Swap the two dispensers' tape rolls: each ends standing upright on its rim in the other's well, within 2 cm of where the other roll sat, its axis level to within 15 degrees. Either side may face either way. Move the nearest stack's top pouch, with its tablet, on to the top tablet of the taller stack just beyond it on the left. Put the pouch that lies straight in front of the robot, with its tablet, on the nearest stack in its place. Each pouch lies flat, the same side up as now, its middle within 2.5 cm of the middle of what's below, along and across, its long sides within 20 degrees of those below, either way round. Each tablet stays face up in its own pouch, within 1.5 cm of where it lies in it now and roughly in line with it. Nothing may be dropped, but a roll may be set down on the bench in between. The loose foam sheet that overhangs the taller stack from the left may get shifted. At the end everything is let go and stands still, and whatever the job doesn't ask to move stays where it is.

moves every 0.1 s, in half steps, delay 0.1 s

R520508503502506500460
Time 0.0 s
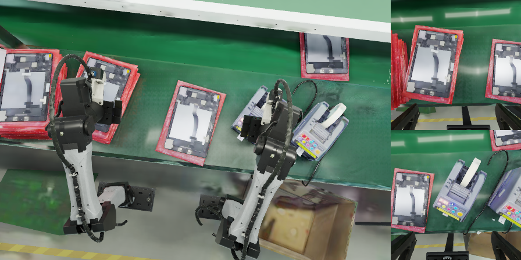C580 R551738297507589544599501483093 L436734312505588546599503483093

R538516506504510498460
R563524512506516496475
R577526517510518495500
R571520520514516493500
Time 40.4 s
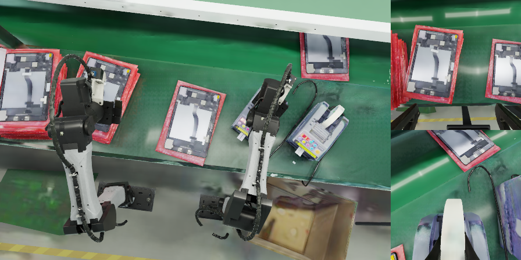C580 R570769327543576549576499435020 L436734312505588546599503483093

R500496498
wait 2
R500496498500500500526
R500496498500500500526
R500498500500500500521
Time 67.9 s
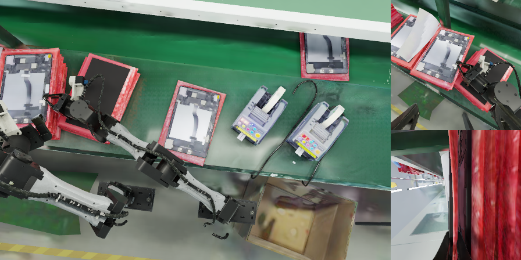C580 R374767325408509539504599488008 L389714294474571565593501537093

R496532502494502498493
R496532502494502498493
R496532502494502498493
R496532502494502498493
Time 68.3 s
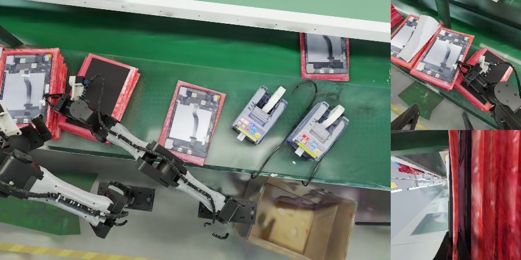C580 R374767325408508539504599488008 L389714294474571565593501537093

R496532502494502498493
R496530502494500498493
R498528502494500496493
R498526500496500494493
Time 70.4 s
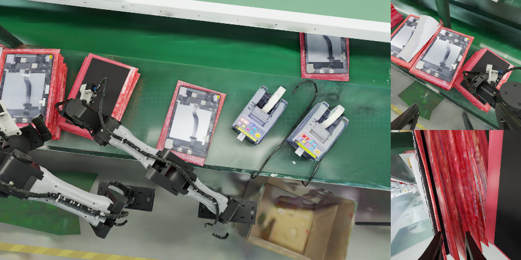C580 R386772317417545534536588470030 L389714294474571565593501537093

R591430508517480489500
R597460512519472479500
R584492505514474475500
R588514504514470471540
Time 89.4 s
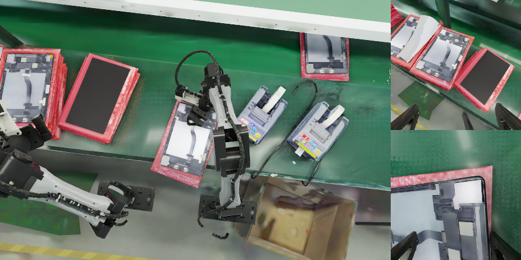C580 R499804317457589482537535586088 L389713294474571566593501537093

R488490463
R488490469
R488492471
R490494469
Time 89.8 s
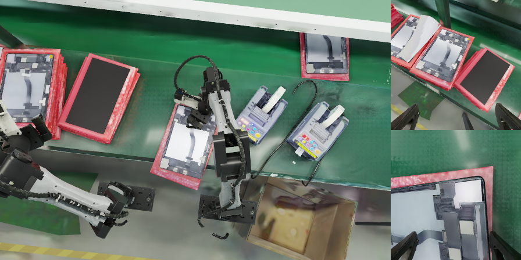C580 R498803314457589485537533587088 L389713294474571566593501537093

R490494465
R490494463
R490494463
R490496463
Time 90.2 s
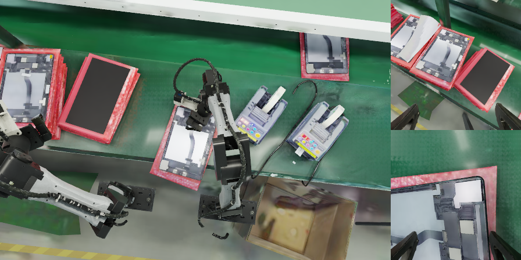C580 R497803313457589486537532587088 L389713294474571566593501537093

R492496466
R492496470494498500500
R492496474494498500500
R494496474494498500500
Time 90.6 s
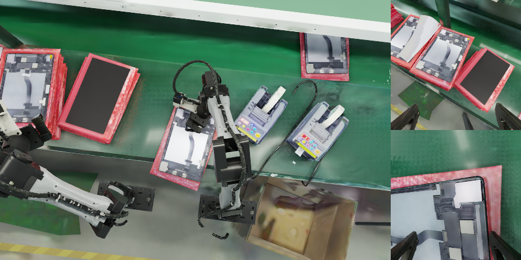C580 R497803312457589486537531587088 L389713294474571566593501537093

R494496474494498500500
R492496474494498500500
R494496474494498500500
R494496474494498500500
R492496474494498500500
R492496474494498500500
R494496474494498500500
R494496474494498500500
R494496474494498500500
R492496474494498500500
R494496474494498500500
R494496476494498500500
R495496478
R495496478
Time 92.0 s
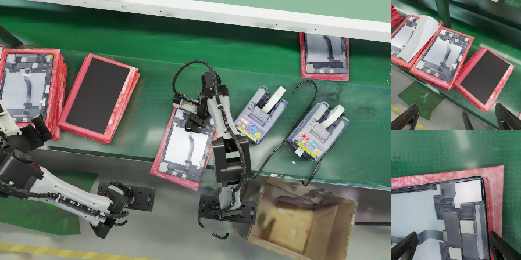C580 R497803311457589486537531587088 L389713294474571566593501537093

R495496478
R495498478
R495496478
R497498480
R497498484
R499498484
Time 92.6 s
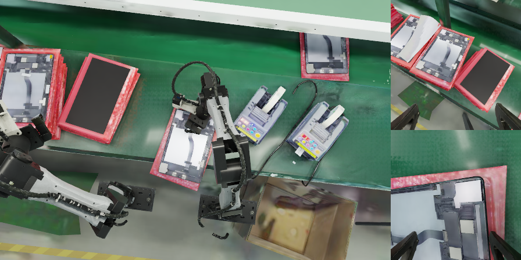C580 R496803310457589486537532587088 L389713294474571566593501537093

R499498484
R502496496
R504494508
R505466512
R505444518
R500420504504500494500
R497404482507498486500
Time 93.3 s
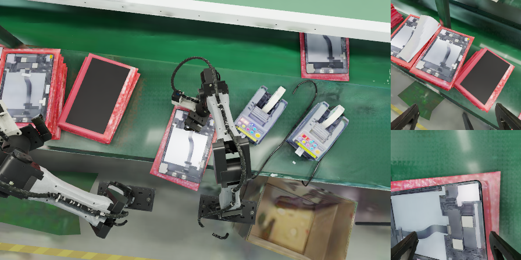C580 R496796312457589484537533587088 L389713294474571566593501537093

R491416454516500473500
R486428443526502462500
R490458435531504456500
R496488436531510454500
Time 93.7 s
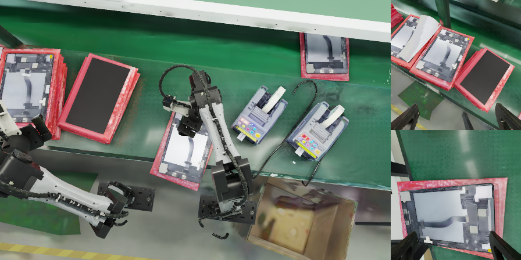C580 R492783305464592488536526590088 L389713294474571566593501537093

R503506448535514454500
R503510458543514453500
R504508464549516457473
R502506466554516461473
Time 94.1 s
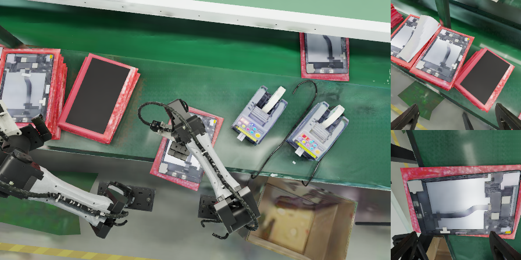C580 R489782288484599498537508593088 L389713294474571566593501537093

R504506468556516464485
R504508468558516466500
R506508470560516470500
R508508469564516474500
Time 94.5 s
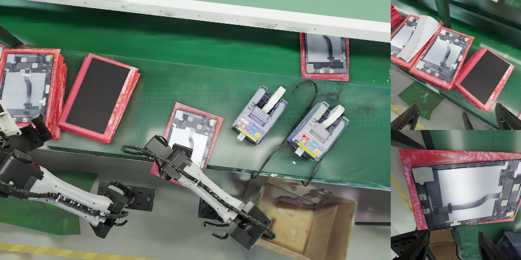C580 R488784272506598519532480593061 L389713294474571566593501537093

R512508471567516478500
R514506469567514482500
R518506471567512486500
R518508473567510488500
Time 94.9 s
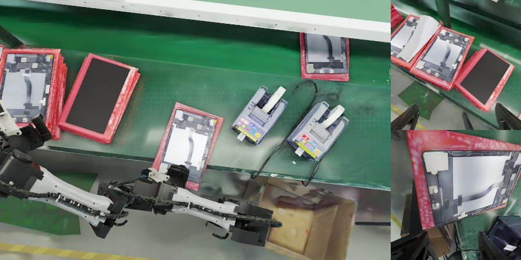C580 R489788260518589542524455586061 L389713294474571566593501537093

R520512475569506490500
R520512475568504494500
R514500493554504501500
R510500497550502505500
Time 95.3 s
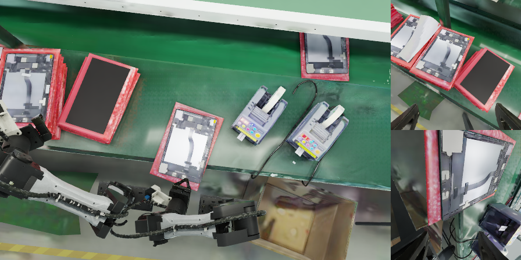C580 R493792251525573564514432572061 L389713294474571566593501537093

R508500499547500507500
R508506494546494501500
R502500502536496504500
R498500506532496506500
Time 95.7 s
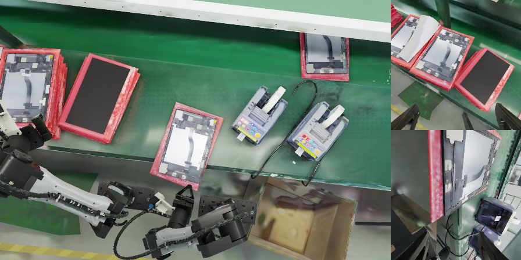C580 R496794247526561575512421560061 L389713294474571566593501537093

R497500508528496506500
R498502506528492502500
R496504506526492500500
R496502506526492500500
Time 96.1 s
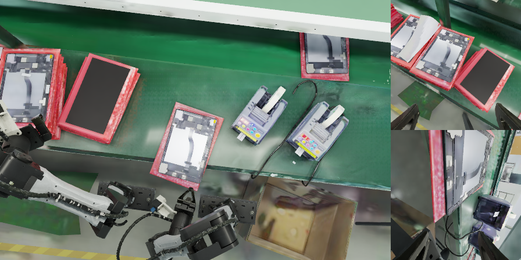C580 R497796246526555580513416553061 L389713294474571566593501537093

R496502506524490500500
R496502504524490500500
R495498508520490501500
R493496510516492501500
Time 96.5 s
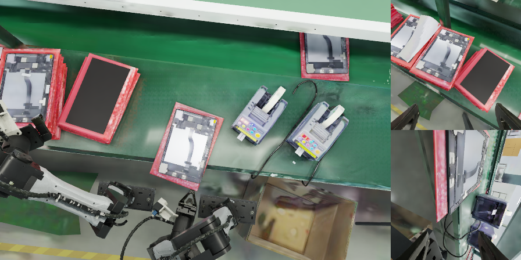C580 R498798244525548584511412546061 L389713294474571566593501537093

R491492513514494501500
R491492513512492501500
R491492513512492499500
R491492513512492499500
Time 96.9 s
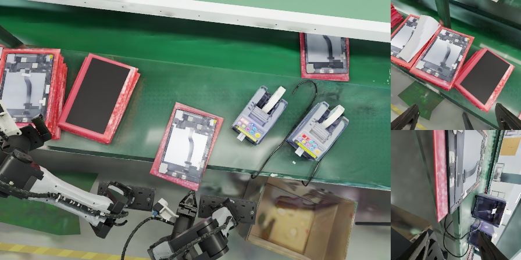C580 R498798244525546585512411545061 L389713294474571566593501537093

R491492513512492499500
R491492513512492497500
R491492513510490497500
R491492513510490497500
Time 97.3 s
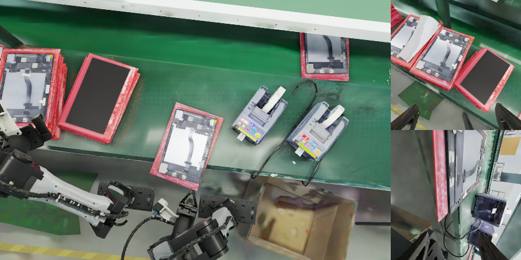C580 R498798244526546585513411544061 L389713294474571566593501537093

R491492513510490497500
R491492513510490497500
R491492513510490497500
R491492513510490497500
R491492511510492497500
R493492508508494499500
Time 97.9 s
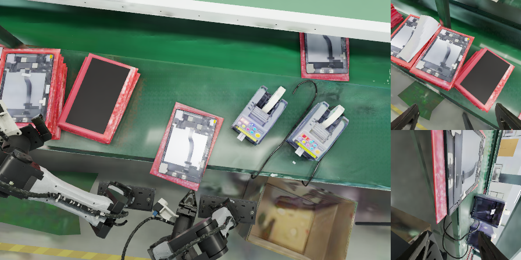C580 R498798245524545586512411543061 L389713294474571566593501537093

R494494506506496500500
R496494504
R498496504
R498496502
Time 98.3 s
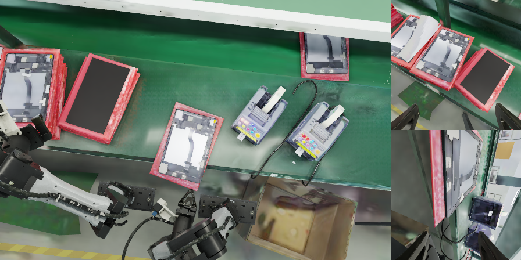C580 R497798245523543587511410542061 L389713294474571566593501537093

R498496502
R498496502
R498496502
R498496502
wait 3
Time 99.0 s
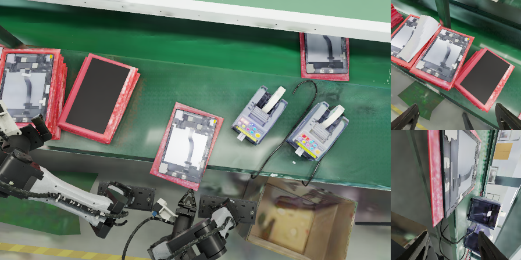C580 R497797246523542588510409541061 L389713294474571566593501537093

hold
hold
R500522500504500500500
R500542498510500497500
R500558506514500497500
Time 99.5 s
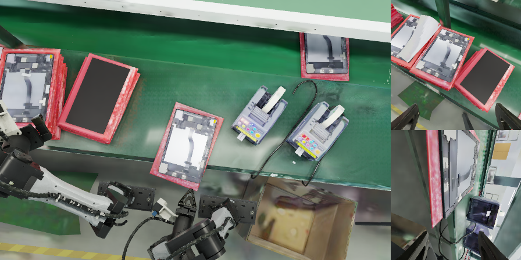C580 R497797246523541588510409540061 L389713294474571566593501537093

R497568514514500503500
R496552532507500510500
R499536548501500512500
R502520560497502512500
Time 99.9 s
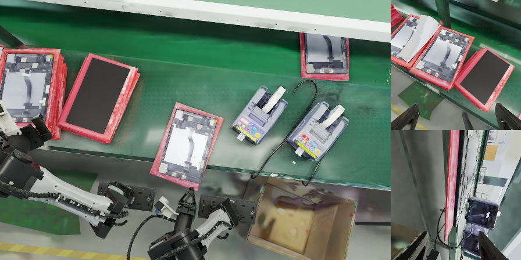C580 R499805249524530592504405530061 L389713294474571566593501537093

R498516562497498508500
R489512549495494508500
R486512539495492508500
R483502521498492506480
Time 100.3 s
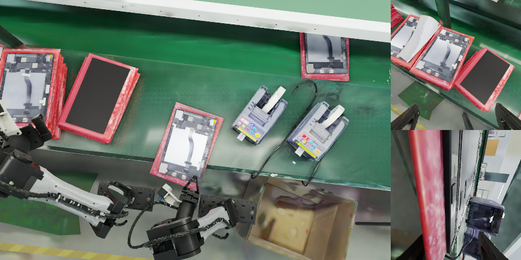C580 R501807258527530591506405529061 L389713294474571566593501537093

R485492511500492504480
R488476505506494504468
R490460503510496501478
R492440504516496499475
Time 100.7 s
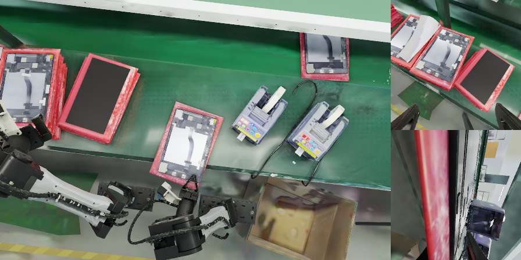C580 R500807260525530592507405530032 L389713294474571566593501537093

R494426504520496497485
R494434502516496495490
R490456499508496497495
R490476495502498500490
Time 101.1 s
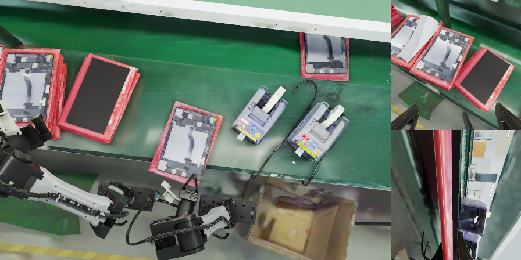C580 R500797261526520595505402519010 L389713294474571566593501537093

R494484496500496500491
R494488496500496500492
R494492498
R494492498
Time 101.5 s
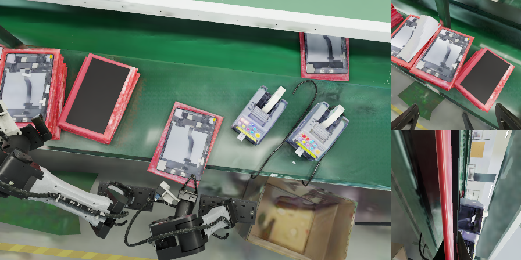C580 R500795261526518595504402518008 L389713294474571566593501537093

R497472508
R499450518496496502493
R497422542498494502493
R492402563500490498493
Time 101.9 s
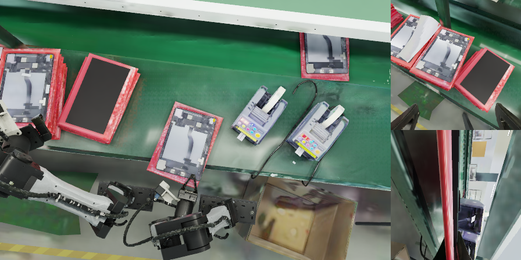C580 R500792262526522594509403520008 L389713294474571566593501537093

R485400581509488489493
R473406588513482485493
R457422581517480483493
R442430572517480491493
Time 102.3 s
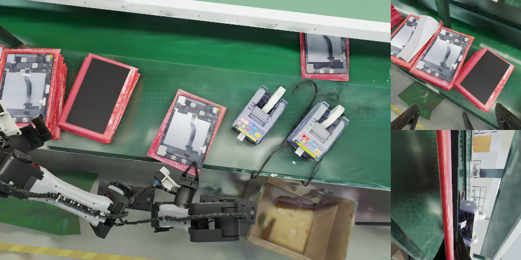C580 R501782271529525592513403522008 L389713294474571566593501537093

R432434564520482497493
R430434563522486503493
R430426565526490506493
R430420569529494510493
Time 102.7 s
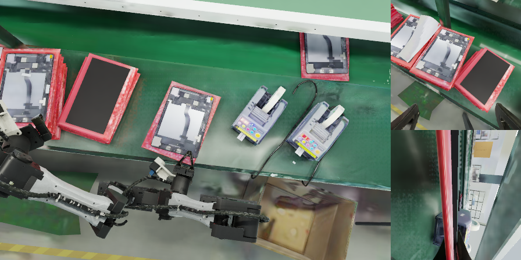C580 R497779280526527593507404526008 L389713294474571566593501537093

R430412571531496514493
R434408570533498516493
R432406568533496518493
R430404569533494522493
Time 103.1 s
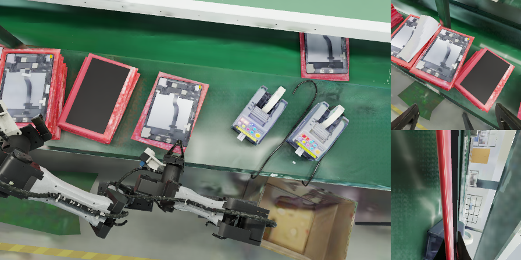C580 R489775289521526594503403526008 L389713294474571566593501537093

R420404563534486524493
R410408560532480526493
R421420545528480528493
R412418540528474530493
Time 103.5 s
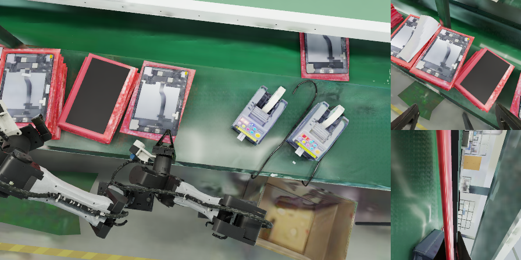C580 R478770298514518597496402519008 L389713294474571566593501537093

R408414536530468532493
R420414531528470534493
R421412525530468534493
R425406521530468536493
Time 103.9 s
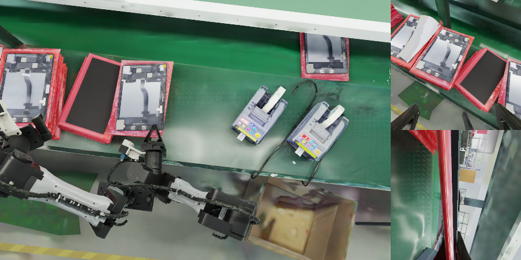C580 R467770302500516599490402516008 L389713294474571566593501537093

R427406519532468538493
R443406514528476538493
R451402511529478540493
R457398511529480542493
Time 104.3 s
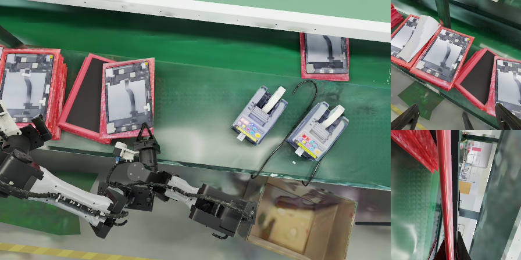C580 R459771303487514598485402512008 L389713294474571566593501537093

R457398511529480544493
R461400511529482544493
R462398508529484544493
R464394508529484544493
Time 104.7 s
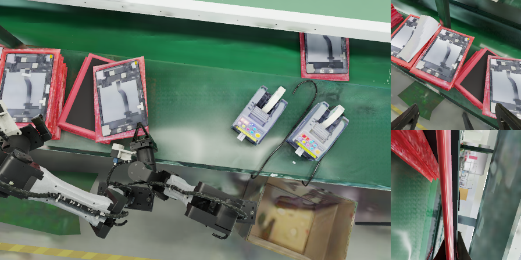C580 R454771304479512597483402509008 L389713294474571566593501537093

R466392508527484544493
R468390508527486546493
R474388508527490546493
R478388507525492547493
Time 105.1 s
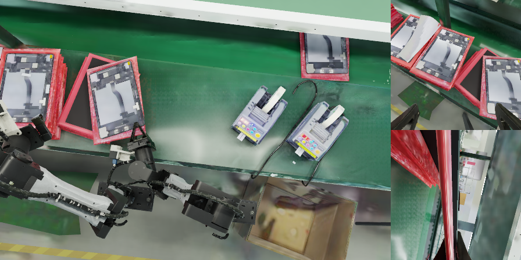C580 R452772304474512596482402507008 L389713294474571566593501537093

R482386507525494549493
R484386507525494549493
R484386507525496549493
R486386507525496549493
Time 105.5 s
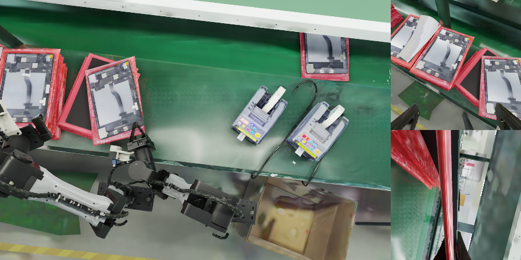C580 R451772304473511595481402506008 L389713294474571566593501537093

R486386507525496549493
R486388507523496549493
R486388507523496549493
R486388507523496549493
R486388507523496549493
R486388507523496549494
R486388507523496549493
R488390507523498547493
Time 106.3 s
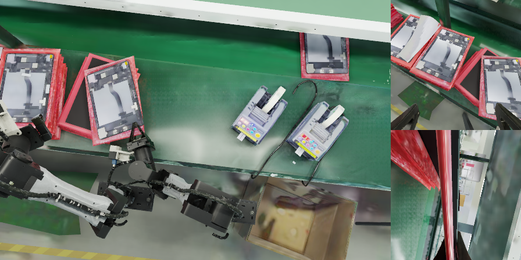C580 R451771304472511595482402506008 L389713294474571566593501537093

R490396505523498545493
R496410502521498541493
R500422500518498535493
R502428500516500533493
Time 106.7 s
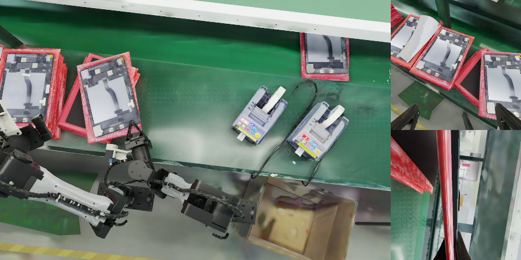C580 R449767305471506595488401503008 L389713294474571566593501537093

R502430500516500531493
R502430500516500531493
R502430498516500531493
R502430498516500531493
R502430500516500531494
R502430500516500531493
R502430500516500531494
R501446508510500531494
R499462518506500532494
R496480526502500530494
R492498529498500528494
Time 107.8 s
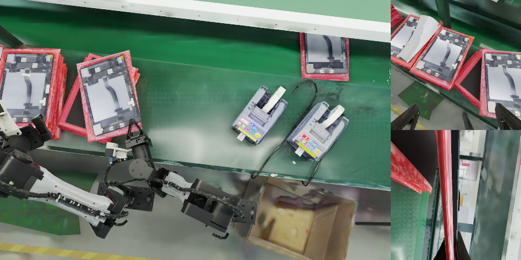C580 R449766307471505596490400503008 L389713294474571566593501537093

R488518529493500522494
R486530527491498519494
R487534523493498518494
R487532521495498520494
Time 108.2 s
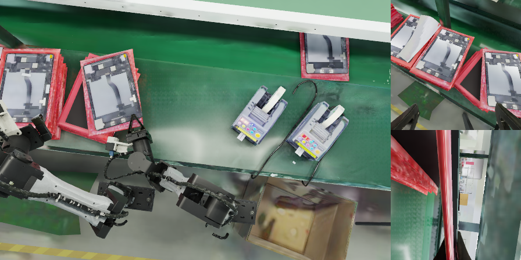C580 R449772311472511596492401509008 L389713294474571566593501537093

R487528515499498522494
R489524511503498522494
R490518505505498516494
R494522502505498514494
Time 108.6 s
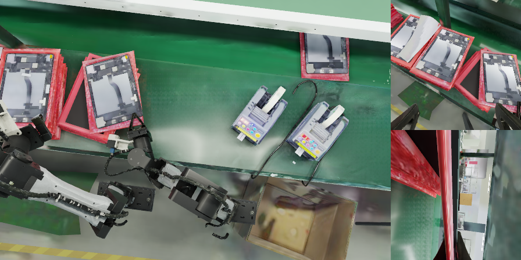C580 R449778313472513595495401512008 L389713294474571566593501537093

R496524500505498510494
R498530498503498508494
R500526498503498508494
R502526496
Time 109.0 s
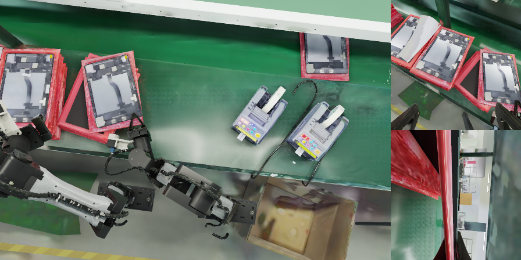C580 R448781314472511595499401511008 L389713294474571566593501537093

R502530496
R504532496
R504534494
R506536494
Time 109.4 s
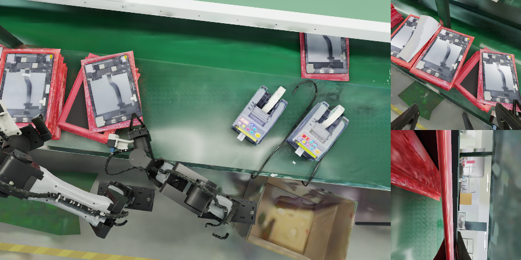C580 R447782314472509596501401510008 L389713294474571566593501537093

R506534494
R506530494
R508528494
R508528494
